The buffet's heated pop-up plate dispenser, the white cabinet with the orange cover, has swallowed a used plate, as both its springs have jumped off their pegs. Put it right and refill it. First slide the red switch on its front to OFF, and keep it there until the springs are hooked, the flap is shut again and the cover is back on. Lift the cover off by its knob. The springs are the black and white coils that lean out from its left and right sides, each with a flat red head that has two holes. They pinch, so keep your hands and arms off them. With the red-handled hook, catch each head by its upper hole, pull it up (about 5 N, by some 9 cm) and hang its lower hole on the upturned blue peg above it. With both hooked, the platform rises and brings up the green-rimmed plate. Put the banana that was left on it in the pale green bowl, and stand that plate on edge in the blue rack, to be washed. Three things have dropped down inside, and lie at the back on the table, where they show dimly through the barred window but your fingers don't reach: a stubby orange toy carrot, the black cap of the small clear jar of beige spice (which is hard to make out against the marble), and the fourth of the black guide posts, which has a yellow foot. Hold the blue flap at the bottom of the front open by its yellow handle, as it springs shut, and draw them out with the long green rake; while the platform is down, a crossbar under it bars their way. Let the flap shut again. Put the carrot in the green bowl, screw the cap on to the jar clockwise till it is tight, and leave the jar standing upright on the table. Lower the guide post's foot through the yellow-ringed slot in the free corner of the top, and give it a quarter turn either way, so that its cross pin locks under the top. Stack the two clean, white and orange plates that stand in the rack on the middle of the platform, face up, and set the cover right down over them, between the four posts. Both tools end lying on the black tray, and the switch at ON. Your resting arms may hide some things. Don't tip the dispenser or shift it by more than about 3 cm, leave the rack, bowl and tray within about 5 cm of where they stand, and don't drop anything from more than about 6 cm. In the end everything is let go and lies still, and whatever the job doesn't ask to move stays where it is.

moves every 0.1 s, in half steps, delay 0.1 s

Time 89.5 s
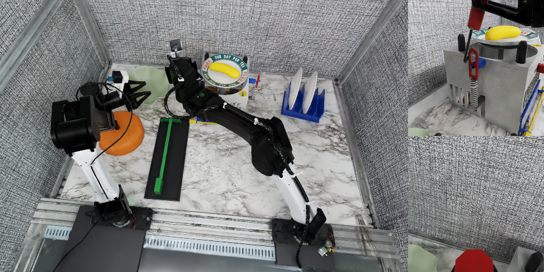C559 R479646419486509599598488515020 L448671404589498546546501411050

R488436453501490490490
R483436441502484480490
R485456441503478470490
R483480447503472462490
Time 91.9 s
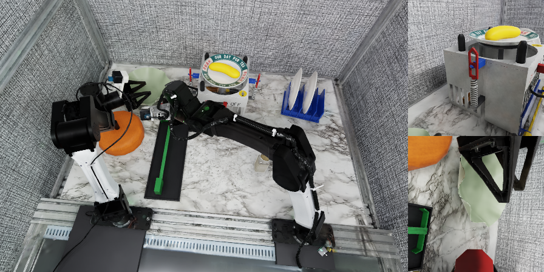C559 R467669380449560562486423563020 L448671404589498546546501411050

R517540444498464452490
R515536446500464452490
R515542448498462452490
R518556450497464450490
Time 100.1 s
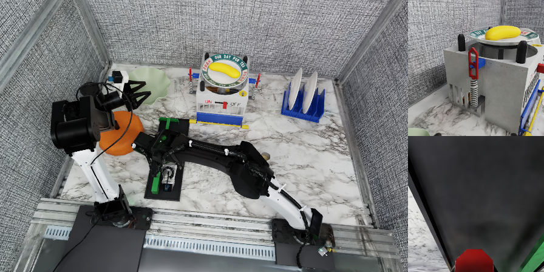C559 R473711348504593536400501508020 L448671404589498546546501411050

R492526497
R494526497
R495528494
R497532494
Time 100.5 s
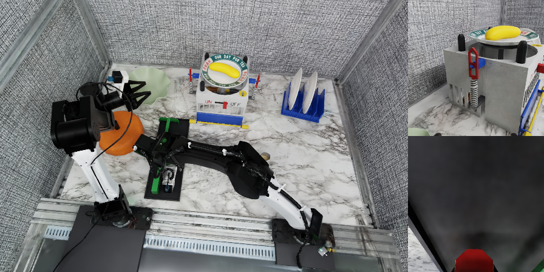C559 R472713349502593537400499508020 L448671404589498546546501411050

R497528494
R499520494
R499514494
R499512492
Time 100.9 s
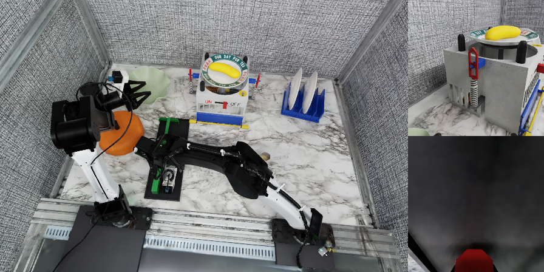C559 R472715349502593537400499508020 L448671404589498546546501411050

R501512492
R501510492
R501508494
R500504496
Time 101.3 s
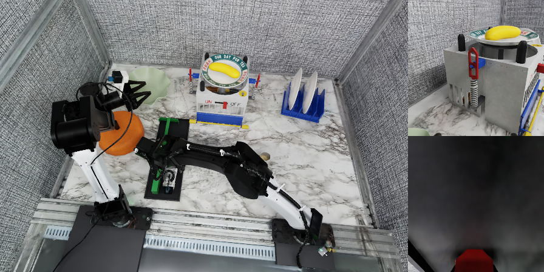C559 R472716349502593537400499508020 L448671404589498546546501411050

R500504496
R502504496
R502502496
hold
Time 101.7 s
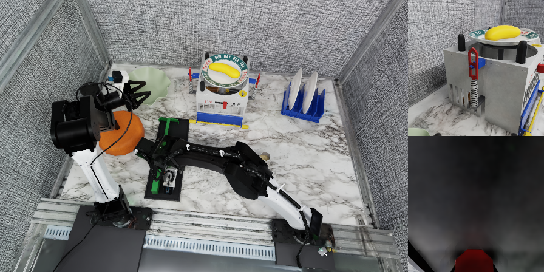C559 R472717349503593538400500508020 L448671404589498546546501411050

R500502496
R500502496
R500502496
R500502496
R500502496
R500502496498498500514
R500502496498498500512
R500500498498498500511
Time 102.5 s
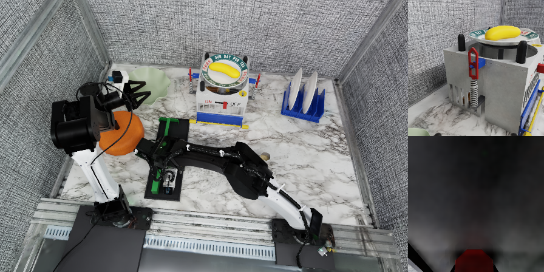C559 R471717349501593538400498507031 L448671404589498546546501411050

R506500497
R506500497
R506500497
R506500497
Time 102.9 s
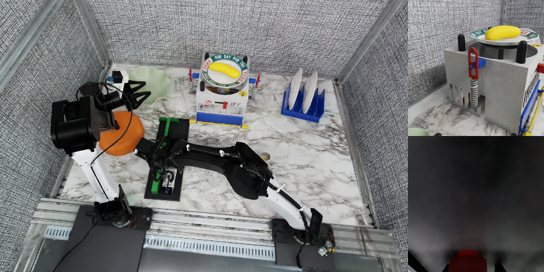C559 R471717349501593537400498507031 L448671404589498546546501411050

R506500497
R506462497
R508424497
R512386501502504504500
R507356513511508513500
R522362522520520524500
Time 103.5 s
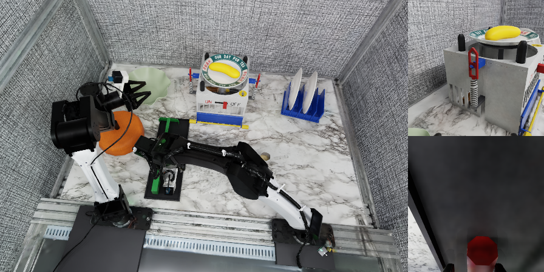C559 R474711345505595531400503506031 L448671404589498546546501411050

R531364529530530537500
R539376535534536545500
R532386545539540551500
R521392554541544554500
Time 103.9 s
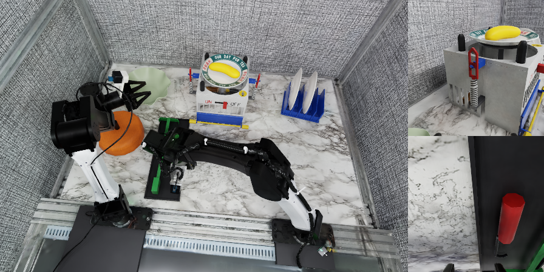C559 R484698343500593536402493517031 L448671404589498546546501411050

R517394557543544556500
R517390557543546556500
R521386556545546556500
R523382556545548558500
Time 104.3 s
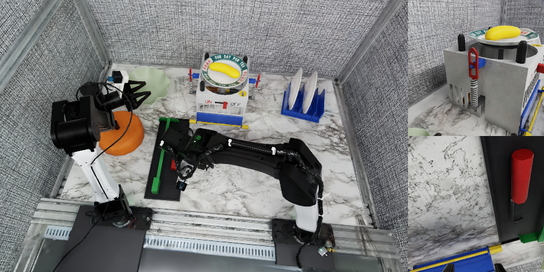C559 R492691345491588546409474532031 L448671404589498546546501411050

R527382556545548558500
R529380556543548558500
R531380555543548558500
R535380553543548558500
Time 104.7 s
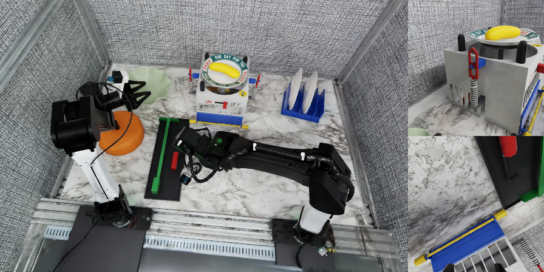C559 R499682348486580558422455543031 L448671404589498546546501411050

R537380551543550556500
R539378549543550558500
R543376548543550558500
R548376546543550558500
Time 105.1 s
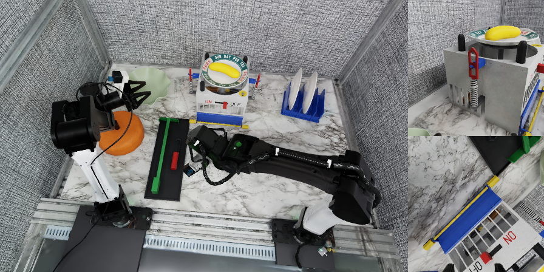C559 R506674350484570570439438549031 L448671404589498546546501411050

R550374546543552558500
R550374544544552560500
R554376541544552560500
R558378541544552560500
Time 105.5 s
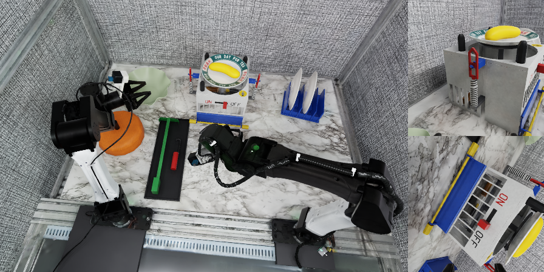C559 R514665353486559580460423550031 L448671404589498546546501411050

R560376539544552560500
R545394550539544551500
R531414555534534543500
R519432556529526533500
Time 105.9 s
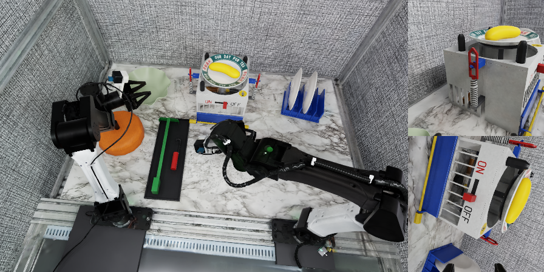C559 R520658357491549587480414547031 L448671404589498546546501411050

R513440551527522530500
R504440544525518528500
R502444542522516524500
R502450540522514520500
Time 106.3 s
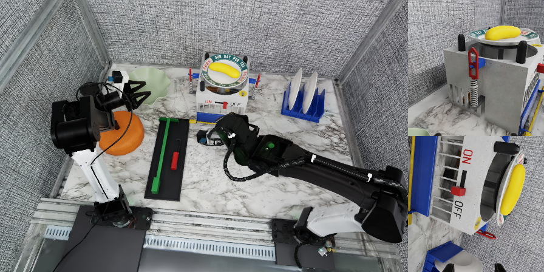C559 R522657361493546589486412545031 L448671404589498546546501411050

R501450538520512520500
R499450536520512520500
R497450532520510520500
R496450526520510518500
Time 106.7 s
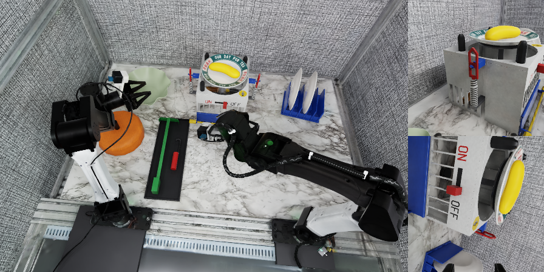C559 R523658364494545589488411544031 L448671404589498546546501411050

R498448522520510518500
R498448520520510518500
R500448520518510518500
R500450520518510516500
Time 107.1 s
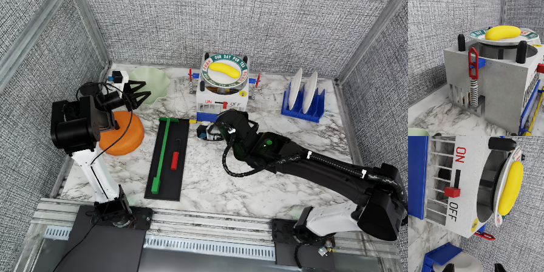C559 R522657365493544590489410543031 L448671404589498546546501411050

R502452518518510516500
R499456514515508515500
R499464512511506511500
R501472508507504507500
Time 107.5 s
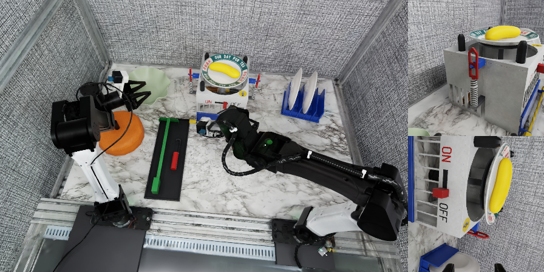C559 R522654367494539592494408539031 L448671404589498546546501411050

R500482504505502506500
R500492500
hold
hold
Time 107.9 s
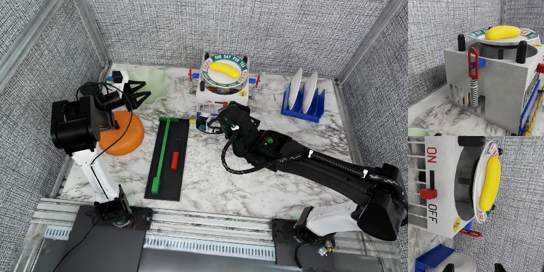C559 R522651368494537593497407537031 L448671404589498546546501411050

hold
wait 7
L525488510497500508520
L552476519493500515520
L573460527494502523511
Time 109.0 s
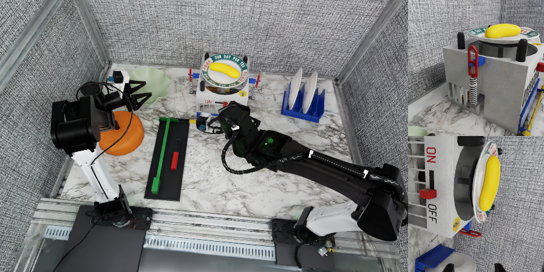C559 R522651367494537593497407536031 L451671404589501545545498411069

R500504498 L555462525498500520500
R500504498 L547478526494496521500
R498504500 L549494526486492523500
L563486530484492526500
